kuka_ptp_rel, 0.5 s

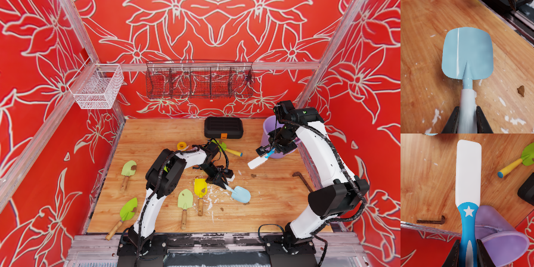R joints 9 97 107 -91 3 -106, 316 -260 256, 18 -2 -98, 89 44 15, 21. L joints -39 128 87 -45 51 82, 247 -58 46, -44 -64 -64, -84 55 2, 20. Camera -129 63 894, 64 0 -77, -1 -100 0

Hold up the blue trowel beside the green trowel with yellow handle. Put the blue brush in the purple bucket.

R: PTP_REL {A1 -7.47, A2 3.73, A3 9.72, A4 -0.22, A5 -0.21, A6 -0.22}
R: GRIP(0.0)
L: PTP_REL {A1 -0.66, A2 -4.17, A3 -8.30, A4 14.73, A5 -2.58, A6 -16.52}
L: GRIP(0.0)
